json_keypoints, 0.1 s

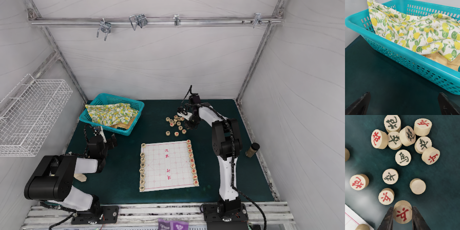R 473 -162 51, 25 26 -93, 76 -64 3, 25. L 376 330 79, 88 21 -42, 24 -97 1, 93. Camera -127 -52 872, 64 -1 -77, -2 -100 0
{"right": {"points": [442.9, -193.3, 162.9, 456.0, -147.8, 50.4, 490.2, -176.5, 51.6]}, "left": {"points": [270.7, 304.2, 129.3, 390.0, 275.0, 79.1, 362.8, 385.1, 78.3]}}

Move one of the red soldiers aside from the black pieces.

{"right": {"points": [436.3, -207.6, 171.2, 456.8, -160.6, 60.9, 487.3, -186.0, 62.9]}, "left": {"points": [270.8, 304.2, 129.5, 390.1, 275.0, 79.2, 362.9, 385.1, 78.6]}}
